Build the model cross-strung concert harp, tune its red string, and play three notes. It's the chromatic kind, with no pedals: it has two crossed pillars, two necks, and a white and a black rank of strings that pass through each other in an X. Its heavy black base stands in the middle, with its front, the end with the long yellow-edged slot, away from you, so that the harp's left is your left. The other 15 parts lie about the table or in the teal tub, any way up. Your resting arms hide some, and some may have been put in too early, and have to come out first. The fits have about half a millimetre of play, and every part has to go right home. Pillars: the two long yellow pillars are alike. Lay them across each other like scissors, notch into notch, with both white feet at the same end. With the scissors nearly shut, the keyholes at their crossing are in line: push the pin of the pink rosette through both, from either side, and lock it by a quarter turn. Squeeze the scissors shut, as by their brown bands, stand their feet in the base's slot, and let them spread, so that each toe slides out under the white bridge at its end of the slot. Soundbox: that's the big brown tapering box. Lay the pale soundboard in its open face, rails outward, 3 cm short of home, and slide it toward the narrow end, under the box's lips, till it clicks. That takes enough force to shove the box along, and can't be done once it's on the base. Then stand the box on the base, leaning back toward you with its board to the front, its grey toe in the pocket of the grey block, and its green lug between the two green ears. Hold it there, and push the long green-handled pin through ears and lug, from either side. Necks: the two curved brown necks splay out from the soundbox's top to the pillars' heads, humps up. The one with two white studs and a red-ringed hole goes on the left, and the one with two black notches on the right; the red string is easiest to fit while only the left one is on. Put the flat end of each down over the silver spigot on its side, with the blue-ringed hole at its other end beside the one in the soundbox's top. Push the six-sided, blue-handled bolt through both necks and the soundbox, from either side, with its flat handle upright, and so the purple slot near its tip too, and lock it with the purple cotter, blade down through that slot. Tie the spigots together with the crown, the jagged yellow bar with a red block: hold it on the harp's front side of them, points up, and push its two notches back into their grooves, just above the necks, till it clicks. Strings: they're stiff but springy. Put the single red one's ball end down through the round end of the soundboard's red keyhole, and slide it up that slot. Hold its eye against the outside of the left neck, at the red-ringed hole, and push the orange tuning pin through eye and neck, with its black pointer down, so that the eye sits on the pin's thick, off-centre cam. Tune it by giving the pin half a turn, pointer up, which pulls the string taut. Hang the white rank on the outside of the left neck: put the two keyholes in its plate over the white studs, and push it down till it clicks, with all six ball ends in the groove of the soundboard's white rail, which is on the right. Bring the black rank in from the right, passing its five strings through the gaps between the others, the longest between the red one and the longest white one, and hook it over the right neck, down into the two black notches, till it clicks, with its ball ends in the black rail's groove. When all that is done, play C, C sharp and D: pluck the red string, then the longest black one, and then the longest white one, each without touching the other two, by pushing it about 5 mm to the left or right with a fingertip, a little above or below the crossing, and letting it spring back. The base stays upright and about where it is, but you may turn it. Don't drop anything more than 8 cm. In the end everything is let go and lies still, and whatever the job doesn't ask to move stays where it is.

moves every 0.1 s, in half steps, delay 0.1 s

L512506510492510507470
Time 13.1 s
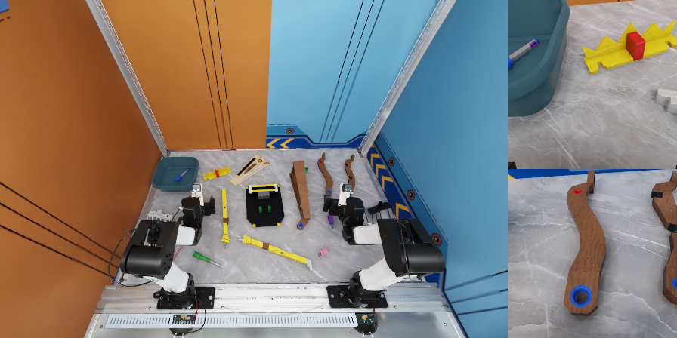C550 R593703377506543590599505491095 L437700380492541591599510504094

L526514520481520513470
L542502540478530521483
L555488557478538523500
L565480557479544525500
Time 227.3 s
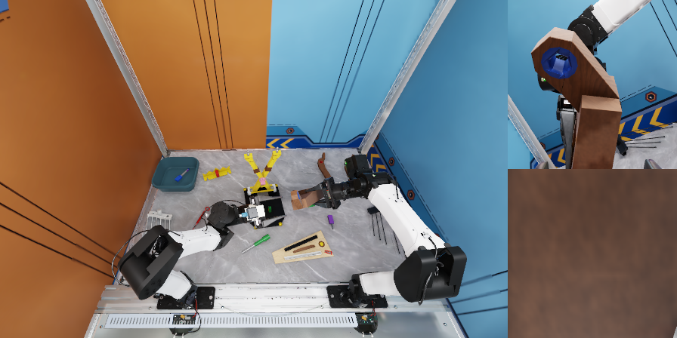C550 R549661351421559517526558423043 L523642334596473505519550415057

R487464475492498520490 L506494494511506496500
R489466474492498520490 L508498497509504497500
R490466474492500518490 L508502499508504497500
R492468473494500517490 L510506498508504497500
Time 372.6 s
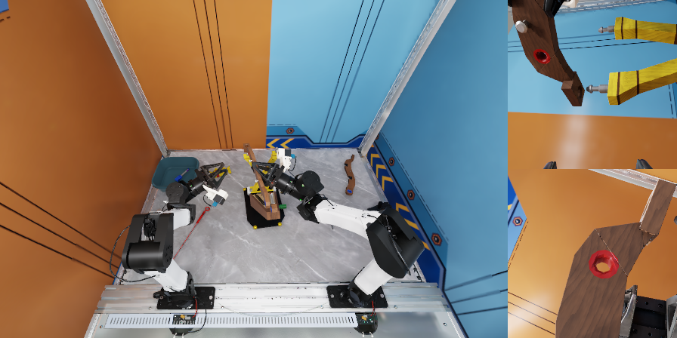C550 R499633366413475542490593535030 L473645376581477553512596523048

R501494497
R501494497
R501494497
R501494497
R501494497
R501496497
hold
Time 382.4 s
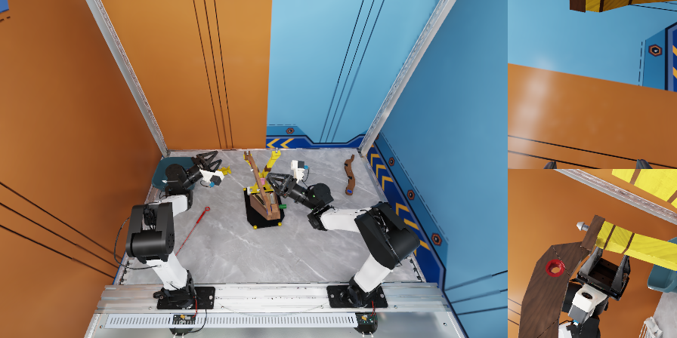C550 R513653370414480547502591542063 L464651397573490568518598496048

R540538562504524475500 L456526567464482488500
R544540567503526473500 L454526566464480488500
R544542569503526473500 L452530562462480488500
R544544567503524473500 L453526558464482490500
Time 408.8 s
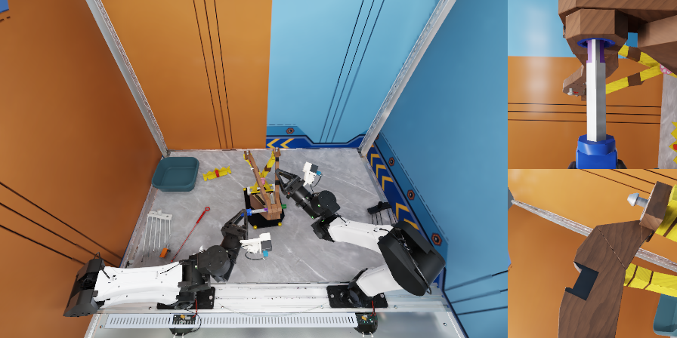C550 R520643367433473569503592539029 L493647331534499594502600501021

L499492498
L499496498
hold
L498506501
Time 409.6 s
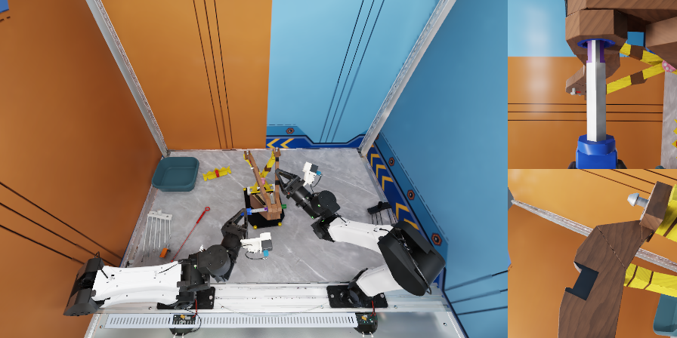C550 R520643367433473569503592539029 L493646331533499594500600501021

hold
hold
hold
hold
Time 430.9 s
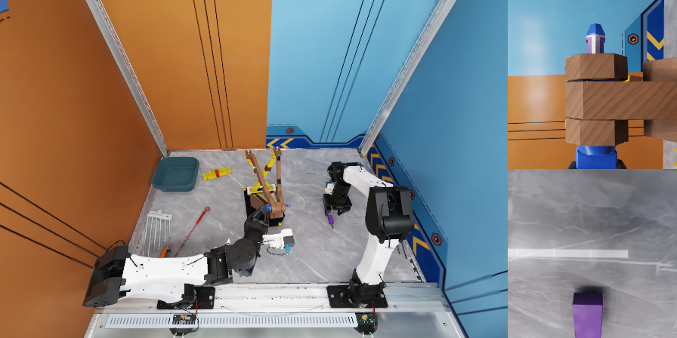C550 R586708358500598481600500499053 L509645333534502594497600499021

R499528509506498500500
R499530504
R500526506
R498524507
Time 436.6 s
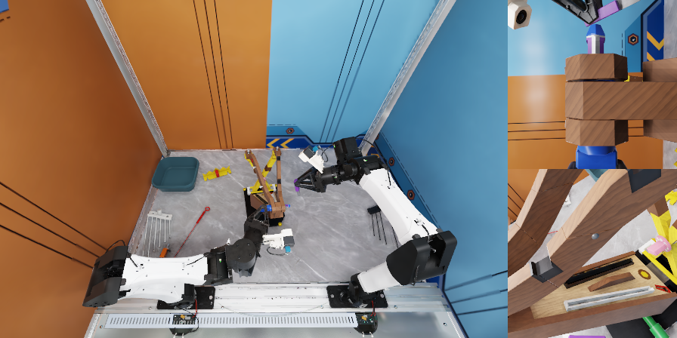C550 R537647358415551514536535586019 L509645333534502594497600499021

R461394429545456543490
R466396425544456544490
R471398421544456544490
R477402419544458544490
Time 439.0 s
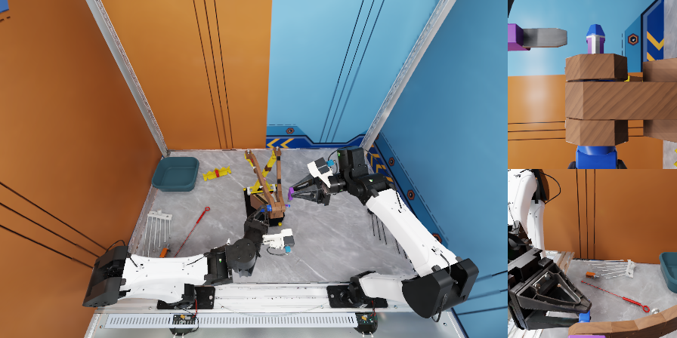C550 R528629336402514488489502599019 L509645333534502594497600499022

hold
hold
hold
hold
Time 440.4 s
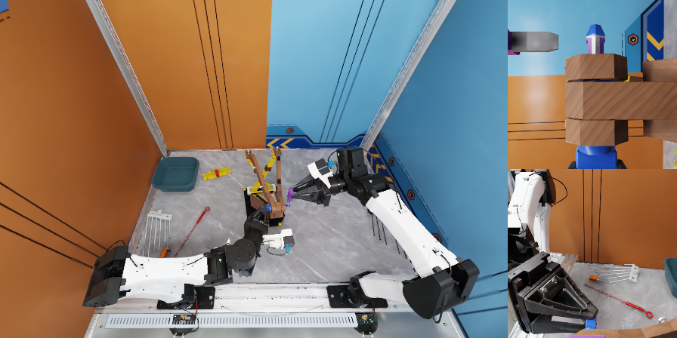C550 R527629335402514486486500599019 L509645333534502594497600499022

R494516506499504496490
R496520508497504497490
R499520509497504497490
R499516509496506495490
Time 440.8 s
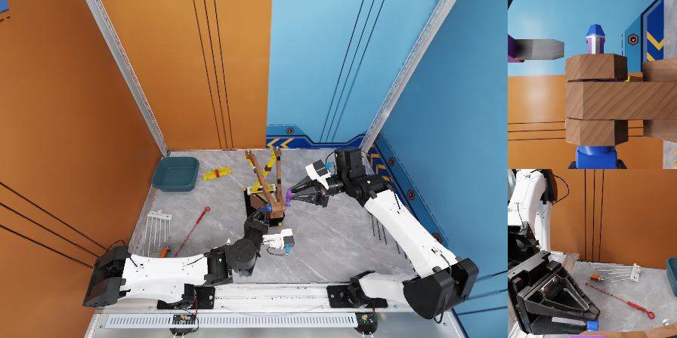C550 R526630335402514485485500599019 L509645333534502594497600499022

R500512506499506496490
R500512506499504496490
R500512506497504497490
R500510506497504497490
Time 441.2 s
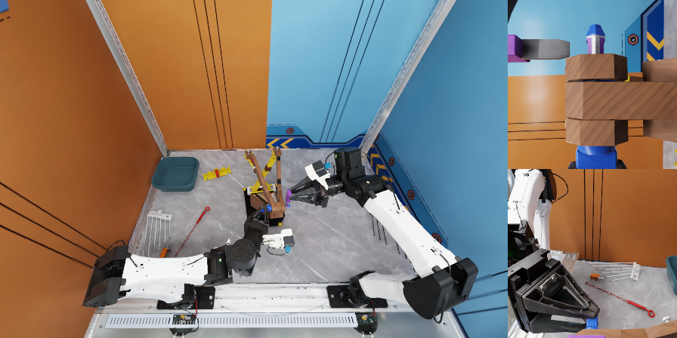C550 R526630335402514486486500599019 L509645333534502594497600499022

R500510506
R499508504
R499504503
hold
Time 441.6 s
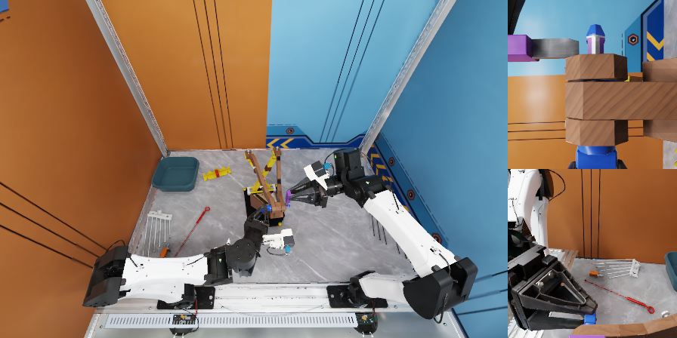C550 R526632335402515487487502599019 L509645333534502594497600499022

hold
hold
hold
hold
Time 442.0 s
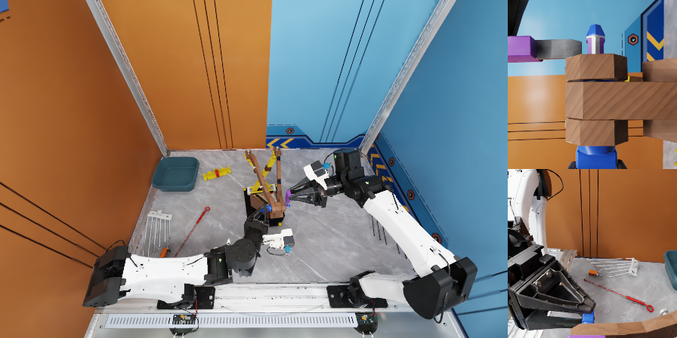C550 R526632336402516487488502599019 L509645333534502594497600499022

R500500500
R500502500
R500504500501500502490
R500506500
R500506500
R500504500
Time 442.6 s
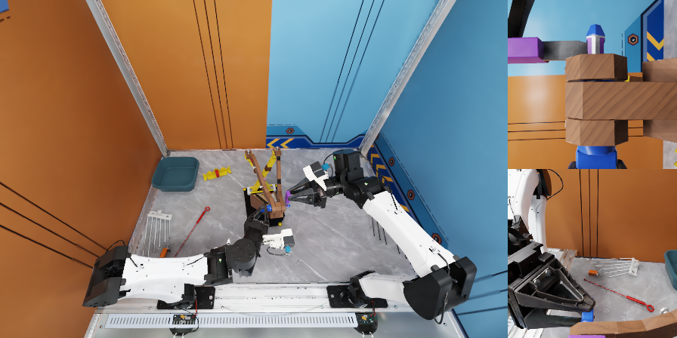C550 R526633336402515487488502599019 L509645333534502594497600499022

R500506500501500504490
R500506500
R500508500
R501506502
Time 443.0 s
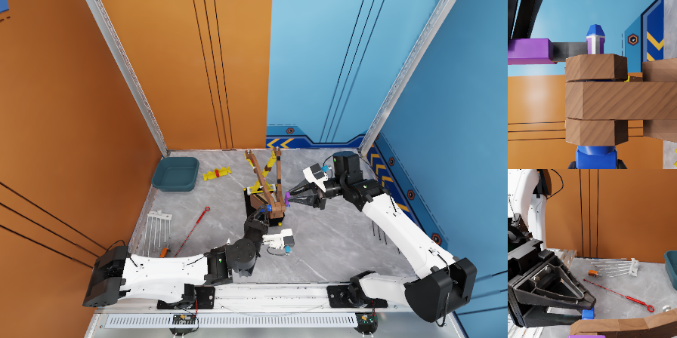C550 R526634336402515487488502599019 L509645333534502594497600499022

R501504502
R501504502
R501504502
R501504502
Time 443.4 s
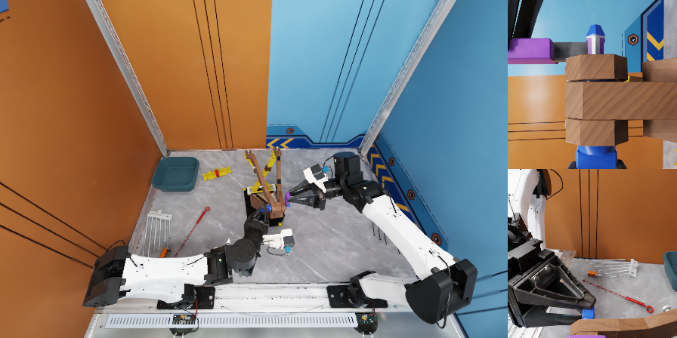C550 R526634335402514488488501599019 L509645333534502594497600499022

R501504502
R501504502
hold
hold
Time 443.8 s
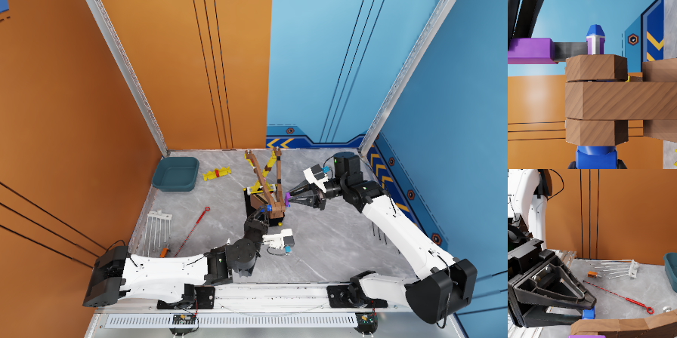C550 R526634335402514487487501599019 L509645333534502594497600499022

hold
hold
hold
hold
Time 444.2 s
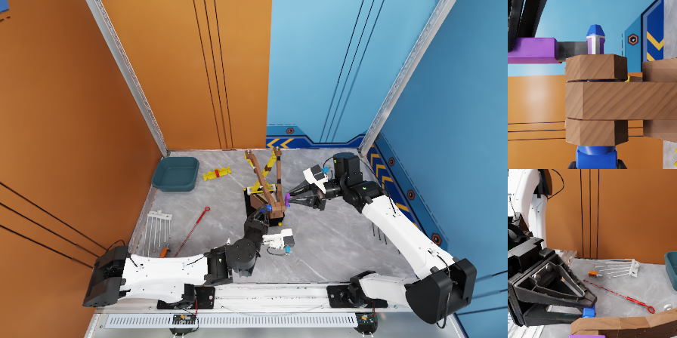C550 R526635335402514487487502599019 L509645333534502594497600499022

hold
R501498502501500502490
R501498502
R501500502
R501500502499500504490
R500502500
R502502499
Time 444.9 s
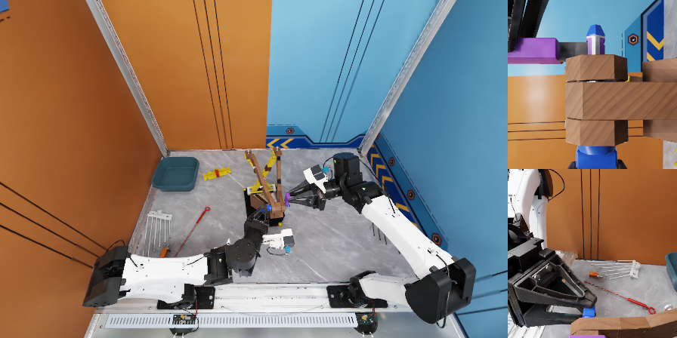C550 R526635335402513487487502599019 L509645333534502594497600499022

R503500501
R503498501503504503490
R502500499
hold
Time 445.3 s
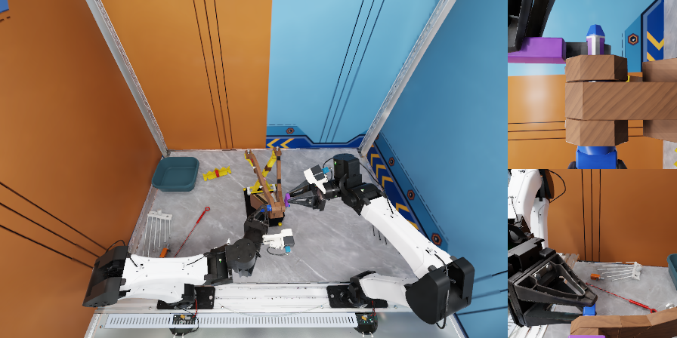C550 R526636336402511486486503599019 L509645333534502594497600499022

R503496501
R503496501
R504496499503502503490
R504502499
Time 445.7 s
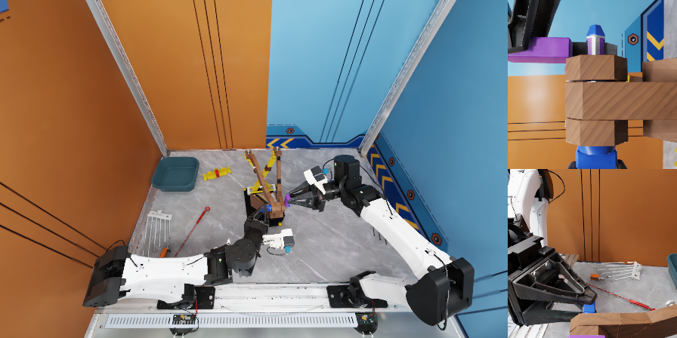C550 R526637336401510486487503599019 L509645333534502594497600499022

R502506499
R502508499502504499490
R499510498501504496490
R500510500500504494490
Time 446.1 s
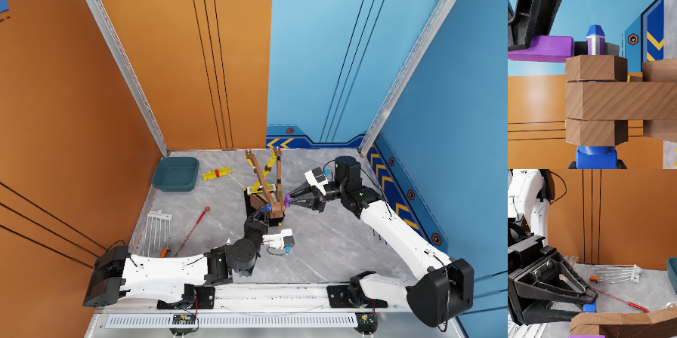C550 R526637335401509486486501599019 L509645333534502594497600499022

R500512500498504494490
R501512502497506492490
R499512503495506493490
R499514503495506491490
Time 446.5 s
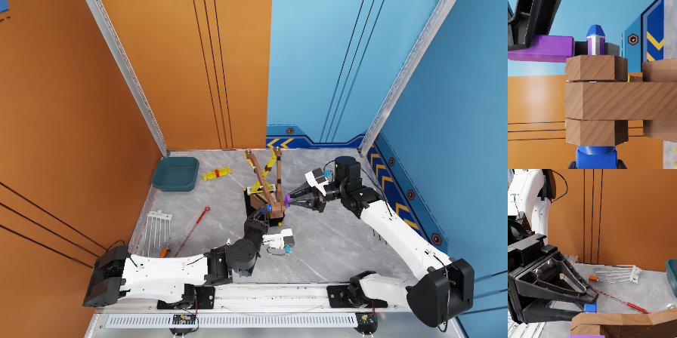C550 R526637335401509486486499599019 L509645333534502594497600499022

R499514504495506491490
R499514504494506489490
R499516504492506490490
R499516504492504490490
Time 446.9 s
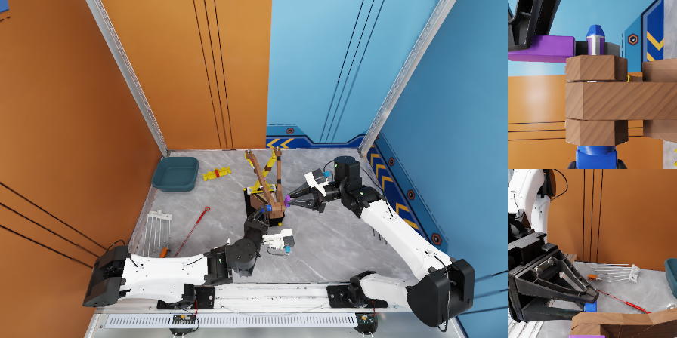C550 R526637335402510486486498599019 L509645333534502594497600499022

R499514504493504492490
R499512504494504494490
hold
hold
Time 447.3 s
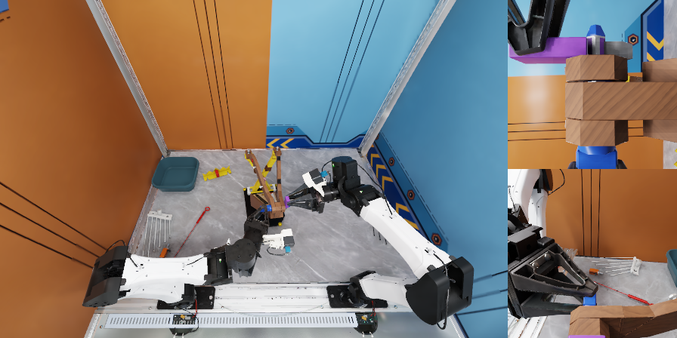C550 R526639335402513487487502599019 L509645333534502594497600499021

hold
R501500502500500500520 L500500500500500500520
R500500500500500500520 L500500500500500500520
R500500500500500500517 L500500500500500500517
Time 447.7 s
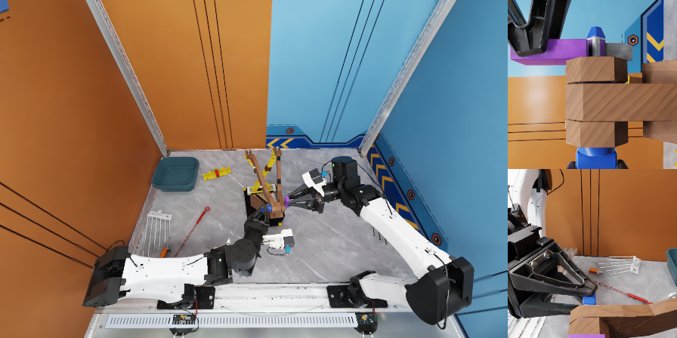C550 R526640335402514488488503599029 L510645332537502593496600499031

R499494498 L484500508500490500500
R499490498506496504500 L475498513502484499500
R499490496506496504500 L473498514502482499500
R499490496504496505500 L475498513502484499500
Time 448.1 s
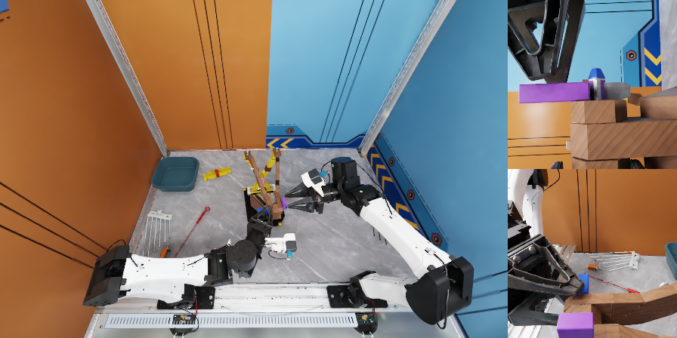C550 R526641336402515489489504599037 L512645331541502591496600499040

R499490496504496505500 L478498510500486500500
R499492498 L484500508500490500500
R501494496 L489500504500494500500
R501496496 L494500502
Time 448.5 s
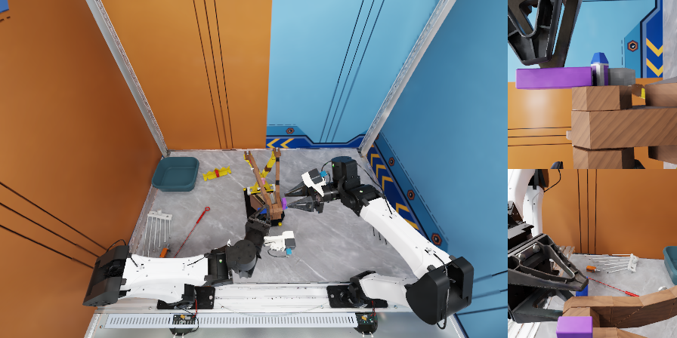C550 R526640336402514488488501599037 L510645332537502593497600499040

R501498496
hold
hold
hold
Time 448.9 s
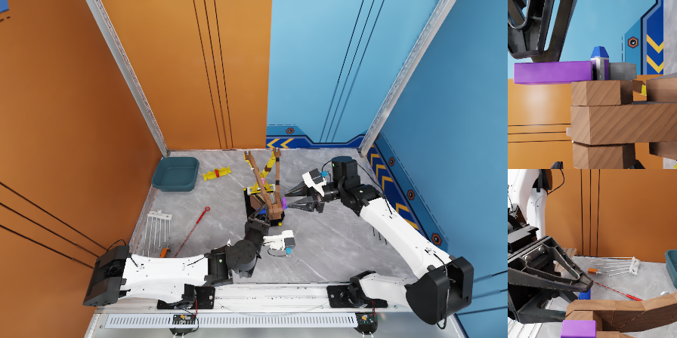C550 R526639335402513487487501599037 L510645332535502594497600499040

hold
R509504497 L487502481501498502508
R519504495497498499500 L474504465499494503508
R526504495 L472500446500494506505
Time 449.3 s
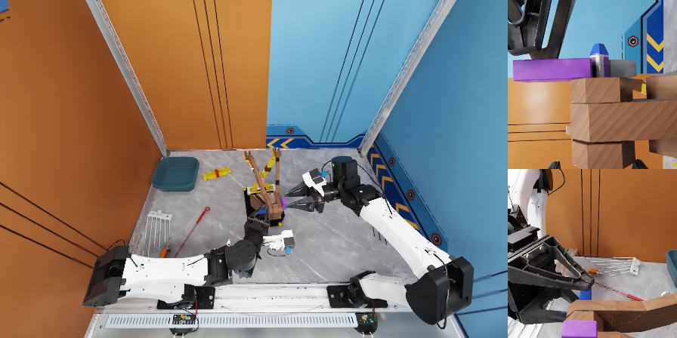C550 R526639335402513487487502599037 L509645332535502594497600499045

R529500498 L477494438500496511500
R525494497 L487474447498498513500
R522492496 L494450460499498515500
R519494493 L499438473500498511500
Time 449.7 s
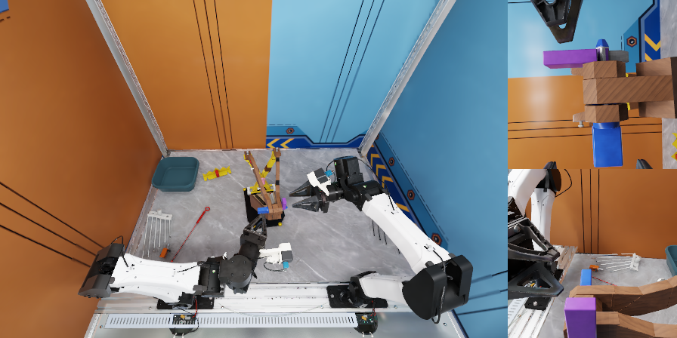C550 R530640336402514487487503599037 L507642322536502593494600500048

R517494494 L496428476501500508500
R514494493 L492430477500500511500
R515492495 L491422476500502511500
R515490495 L485416478501502508500
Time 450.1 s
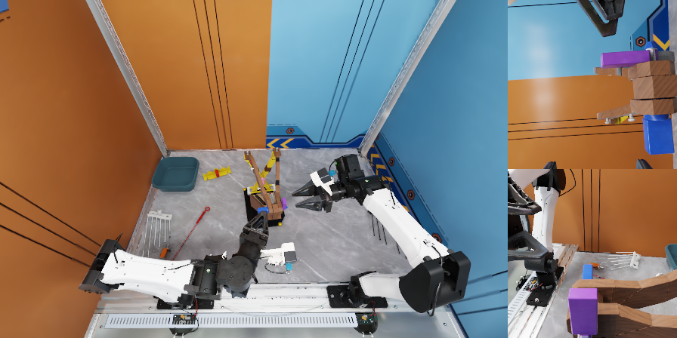C550 R532640336402514487487502599037 L507630318536503593494600500048

R515490495 L479420478501502508500
R514492493 L475426479502502510500
R514492493497500503500 L475422494496498499500
R514490493 L476420509491496486500
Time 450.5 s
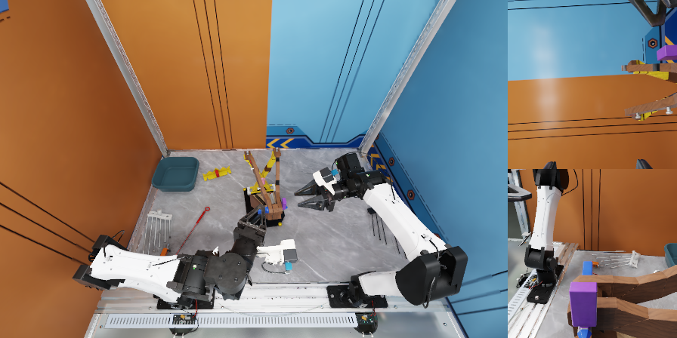C550 R534639336402515487487502599037 L505615315538502592495600499048

R512488493 L480432516489494483500
R513486500 L493474539489486481500
R512486504499500503500 L504510563489480481500
R511488502 L511524553491484486500
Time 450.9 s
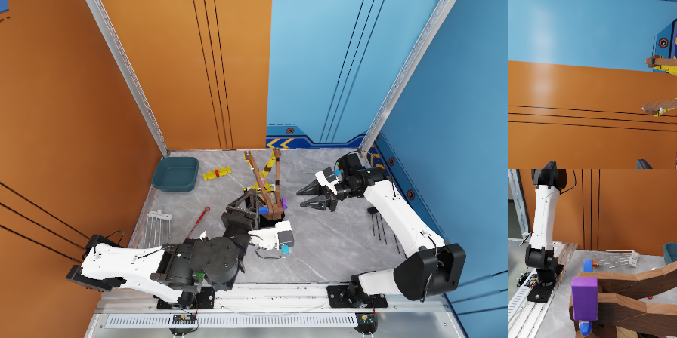C550 R536639337402515487487502599037 L501604320532502595509599495048

R507490495 L514526555490486484500
R504490492 L512528557490486478500
R504488494 L510528558491486480500
R502488495 L506530564489486476500
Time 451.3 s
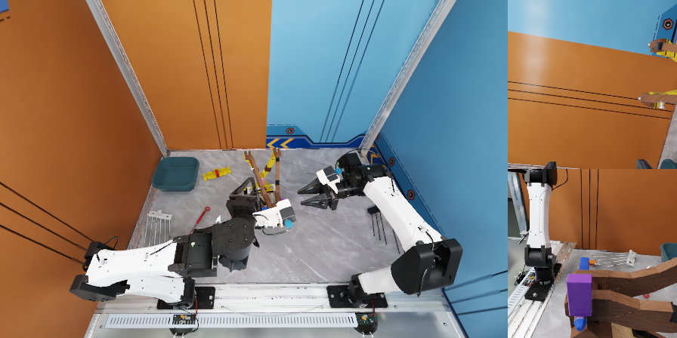C550 R536639337402515487487500599037 L500607331519504598517598492048

R502488495 L504532564490486474500
R503492497 L503530561491488476500
R502494499 L498532565492486473500
L495536568492486473500
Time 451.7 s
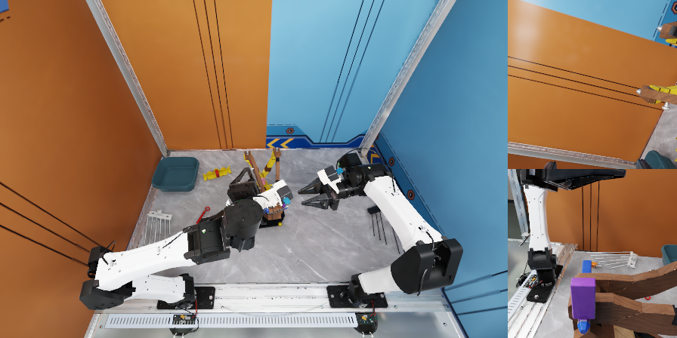C550 R537638337402514487487501599037 L497611342508507599529595491048

L492534567494484472500
L489536568495484474500
L484536568494484472500
L480536569495484474500
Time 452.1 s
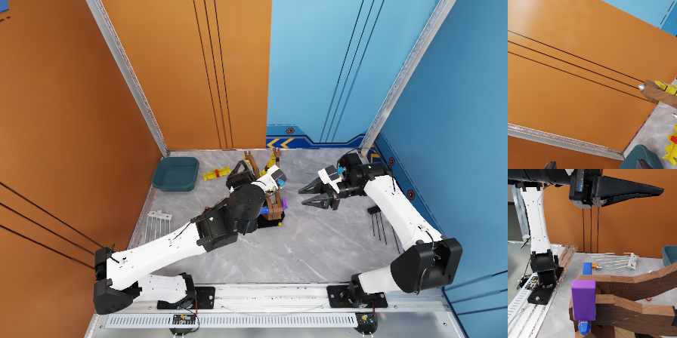C550 R537638337402513487487502599037 L493616353497509600541591493048

L474536569496484472500
L472536568498486471500
L468536565499484473500
L466538564499484473500
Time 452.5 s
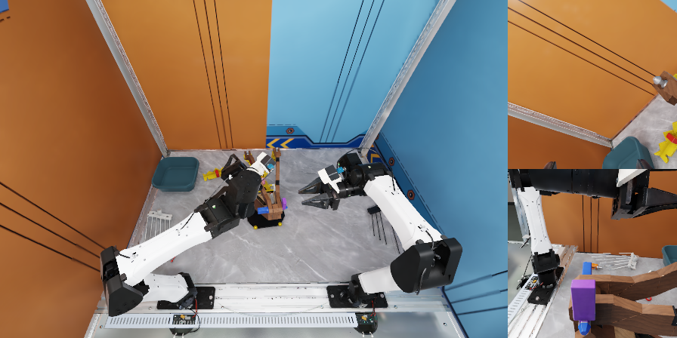C550 R537638337402513487487502599037 L485620365485512598552586498048

L466538564499484473500
L461540563499484473500
L456540561500484472500
L453540558501484474500
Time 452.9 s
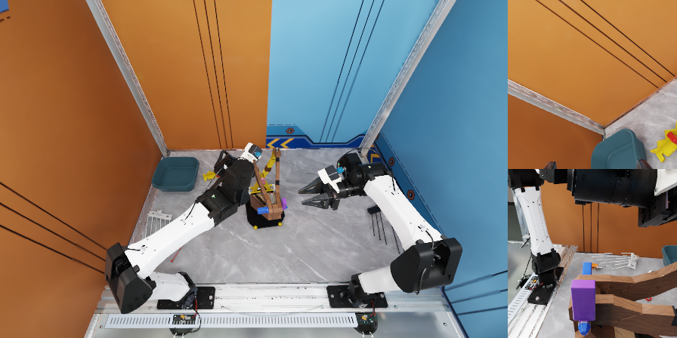C550 R537638337402513487487502599037 L476625375475514596561579504048

L452540556501484474500
L449538553503484473500
L446538551504484471500
L446538550505484473500
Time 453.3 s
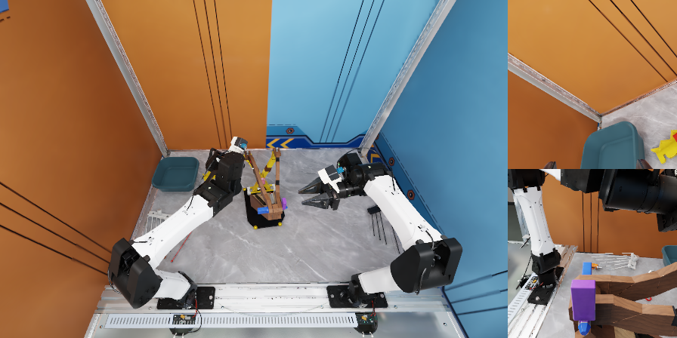C550 R537638337402513487487502599037 L467630383466517593568572512048

L453546551505486468500
L460558553507488466500
L466562553507490466500
L484572550507494466500
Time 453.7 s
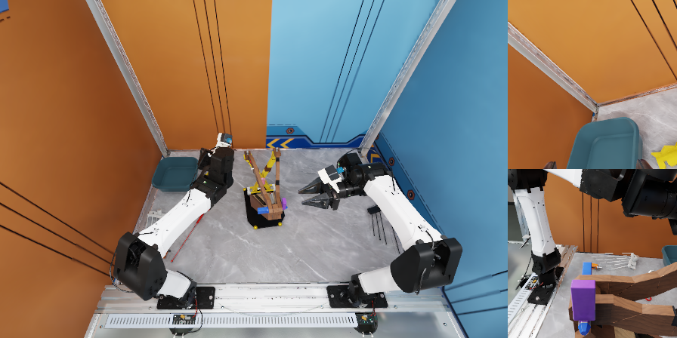C550 R537638337402513487487502599037 L454637391458520588576561523048

L503578548508496463500
L515582546508500463500
L520588542506500464500
L520588537506500464500
